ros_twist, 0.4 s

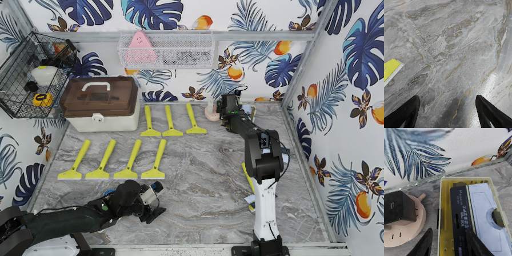R 605 -274 83, 73 -28 -62, -34 -94 2, 46. L 186 62 39, 38 -63 -68, -85 -52 1, 77. Camera -128 -61 883, 62 -1 -78, -1 -100 0

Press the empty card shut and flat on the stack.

right_twist: {linear: {x: -0.049, y: 0.005, z: 0.093}, angular: {x: 0.00, y: 0.04, z: -0.02}}
right_gripper: {position: 0.046}
left_twist: {linear: {x: -0.024, y: -0.008, z: -0.026}, angular: {x: 0.00, y: -0.02, z: -0.13}}
left_gripper: {position: 0.078}
